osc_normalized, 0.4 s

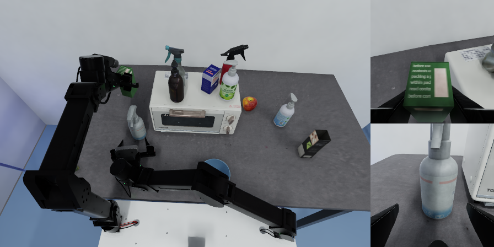R 307 261 65, 97 14 -19, 14 -99 0, 92. L 445 274 301, 83 -22 -51, -27 -96 -1, 35. Camera -125 41 845, 56 1 -83, 3 -100 1

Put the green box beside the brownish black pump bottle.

[0.000, 0.000, 0.000, 0.000, 0.000, 0.000, -1.00, 0.091, -0.337, 0.100, 0.005, 0.010, -0.264, 1.00]
